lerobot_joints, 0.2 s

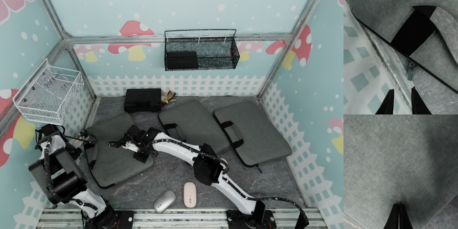R joints 60 147 136 -60 -4 -11, 279 197 44, 11 32 -94, 95 -33 -1, 0. L joints 39 95 64 -41 5 71, 282 524 66, 28 12 -95, -49 -84 -25, 24. Camera -124 36 886, 63 0 -78, 0 -100 0
{"right_j1.pos": 59.9, "right_j2.pos": 146.7, "right_j3.pos": 136.3, "right_j4.pos": -60.3, "right_j5.pos": -3.8, "right_j6.pos": -10.7, "right_grip.pos": 0, "left_j1.pos": 39.3, "left_j2.pos": 95.4, "left_j3.pos": 63.9, "left_j4.pos": -41.1, "left_j5.pos": 5.0, "left_j6.pos": 71.5, "left_grip.pos": 26}

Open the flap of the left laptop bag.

{"right_j1.pos": 59.6, "right_j2.pos": 148.7, "right_j3.pos": 135.4, "right_j4.pos": -61.8, "right_j5.pos": -3.7, "right_j6.pos": -10.7, "right_grip.pos": 0, "left_j1.pos": 39.0, "left_j2.pos": 92.5, "left_j3.pos": 64.4, "left_j4.pos": -44.6, "left_j5.pos": 9.3, "left_j6.pos": 56.6, "left_grip.pos": 27}
